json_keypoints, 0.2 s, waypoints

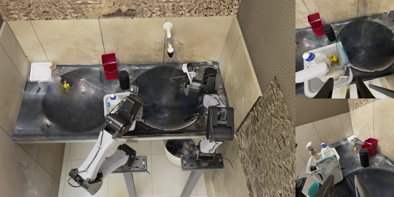R 325 -49 250, 26 96 -2, 93 -26 -25, 34. L 174 141 286, 77 -12 -63, -19 -98 -6, 38. Camera -437 95 1290, 54 -2 -84, -4 -100 0
{"right": {"points": [293.5, -164.4, 252.7, 299.6, -41.6, 256.8, 350.2, -55.7, 243.1]}, "left": {"points": [81.4, 155.0, 361.6, 168.0, 112.7, 284.4, 179.3, 169.7, 287.8]}}

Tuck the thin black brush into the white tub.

{"done": true}
